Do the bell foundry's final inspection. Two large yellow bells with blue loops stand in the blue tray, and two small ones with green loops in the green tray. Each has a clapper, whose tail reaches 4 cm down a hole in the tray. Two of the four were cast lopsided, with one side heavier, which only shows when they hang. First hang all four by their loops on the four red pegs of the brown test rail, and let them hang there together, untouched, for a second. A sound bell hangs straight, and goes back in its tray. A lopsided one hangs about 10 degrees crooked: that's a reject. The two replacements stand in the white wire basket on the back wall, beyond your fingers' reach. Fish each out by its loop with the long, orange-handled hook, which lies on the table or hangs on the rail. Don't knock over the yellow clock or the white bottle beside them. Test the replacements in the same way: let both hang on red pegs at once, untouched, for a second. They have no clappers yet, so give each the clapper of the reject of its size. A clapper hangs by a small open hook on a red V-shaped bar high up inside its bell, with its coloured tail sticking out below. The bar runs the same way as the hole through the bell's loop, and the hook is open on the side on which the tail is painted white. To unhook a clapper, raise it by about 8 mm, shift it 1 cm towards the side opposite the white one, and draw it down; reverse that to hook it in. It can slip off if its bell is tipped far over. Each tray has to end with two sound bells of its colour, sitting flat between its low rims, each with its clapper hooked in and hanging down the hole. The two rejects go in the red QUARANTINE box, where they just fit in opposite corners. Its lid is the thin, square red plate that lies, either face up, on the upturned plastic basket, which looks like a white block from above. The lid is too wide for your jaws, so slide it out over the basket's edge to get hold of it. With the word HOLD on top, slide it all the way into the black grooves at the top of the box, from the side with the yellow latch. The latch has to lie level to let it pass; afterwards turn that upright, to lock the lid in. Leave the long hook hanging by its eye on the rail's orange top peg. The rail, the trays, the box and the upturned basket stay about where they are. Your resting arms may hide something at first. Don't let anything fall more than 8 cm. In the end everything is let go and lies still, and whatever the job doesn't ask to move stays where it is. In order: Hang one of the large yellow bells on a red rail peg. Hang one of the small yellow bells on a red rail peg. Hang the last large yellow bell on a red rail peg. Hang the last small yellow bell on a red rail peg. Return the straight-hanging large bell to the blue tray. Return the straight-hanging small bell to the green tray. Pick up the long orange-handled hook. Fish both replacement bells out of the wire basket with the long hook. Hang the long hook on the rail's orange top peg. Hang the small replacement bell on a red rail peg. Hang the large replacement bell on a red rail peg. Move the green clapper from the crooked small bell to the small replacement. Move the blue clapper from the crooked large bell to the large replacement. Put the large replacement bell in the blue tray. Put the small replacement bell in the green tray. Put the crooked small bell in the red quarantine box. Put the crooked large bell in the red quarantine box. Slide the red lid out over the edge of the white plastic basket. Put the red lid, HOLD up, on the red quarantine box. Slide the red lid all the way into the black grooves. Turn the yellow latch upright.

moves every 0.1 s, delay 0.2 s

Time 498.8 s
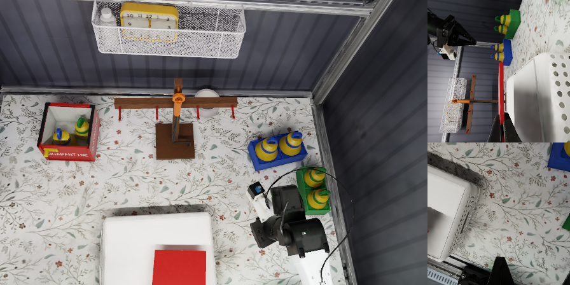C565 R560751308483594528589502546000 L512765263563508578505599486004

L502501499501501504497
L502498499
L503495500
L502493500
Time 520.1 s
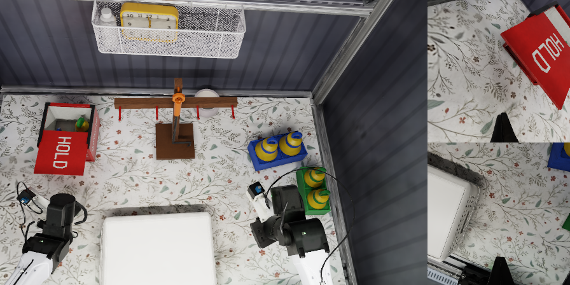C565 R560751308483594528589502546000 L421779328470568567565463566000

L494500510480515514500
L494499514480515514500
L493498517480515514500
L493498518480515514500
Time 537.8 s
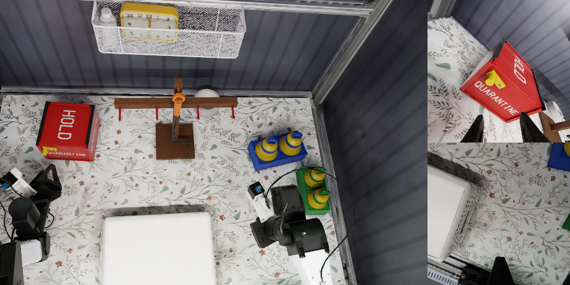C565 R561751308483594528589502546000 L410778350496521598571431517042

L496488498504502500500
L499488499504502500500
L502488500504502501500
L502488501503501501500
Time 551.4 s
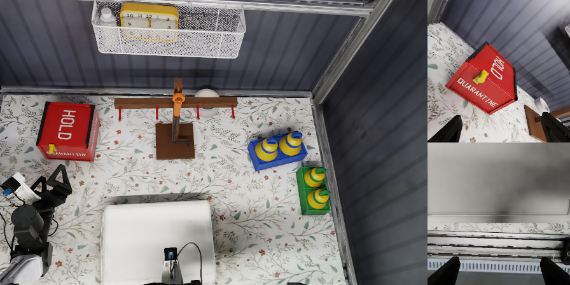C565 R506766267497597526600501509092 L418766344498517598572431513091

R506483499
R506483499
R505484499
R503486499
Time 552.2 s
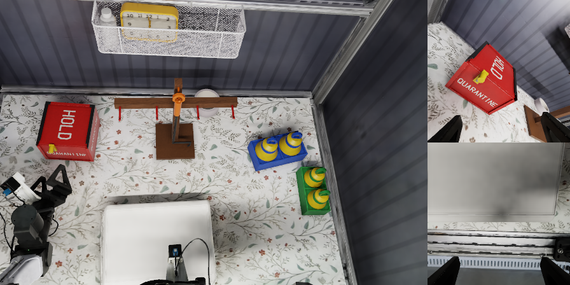C565 R508762267498597526600500509092 L418766344498517598571431513091

R500492498
R500495498
R500498498
R500500498
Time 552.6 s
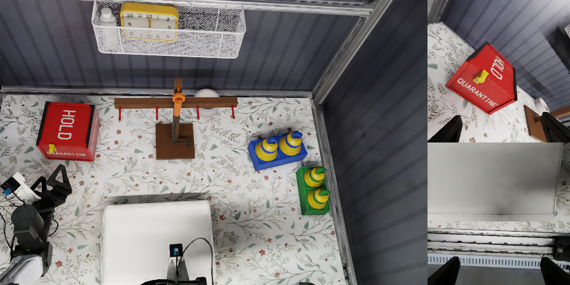C565 R508760267495597526600502509092 L418766344498517598571431513091

R499501498
R499501498
R499501498
hold
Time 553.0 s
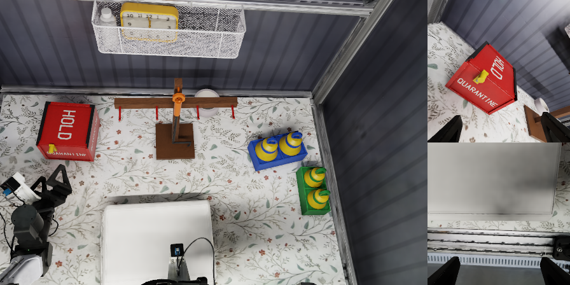C565 R508760267495597526600503509092 L418766344498517598571431513091

hold
hold
hold
hold
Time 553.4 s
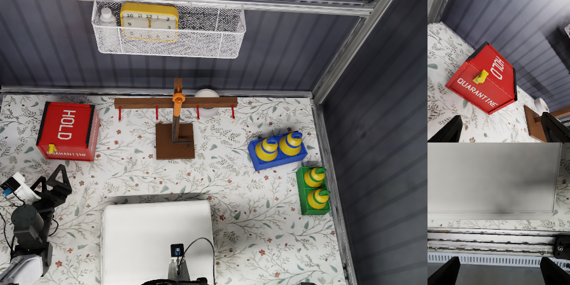C565 R508760267495597525600503508092 L418766344498517599571431513091

hold
hold
hold
hold
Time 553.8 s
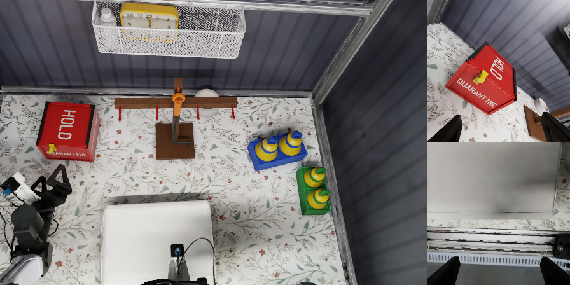C565 R508760267495597525600503508092 L418766344498517599571431513091

hold
hold
hold
hold
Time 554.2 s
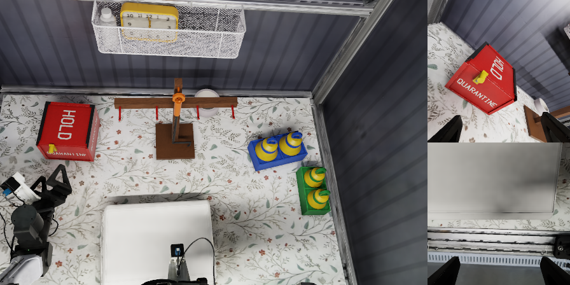C565 R508760267495597525600503508092 L418766344498517599571431513091

hold
hold
hold
hold
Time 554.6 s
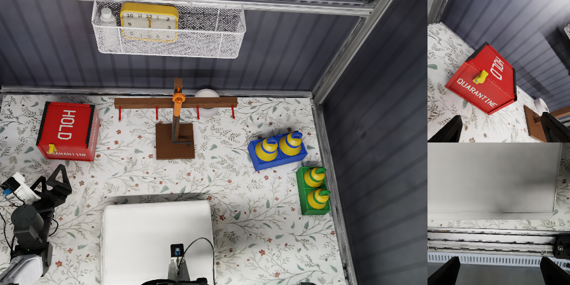C565 R508760267495597525600503508092 L418766344498517599571431513091

done
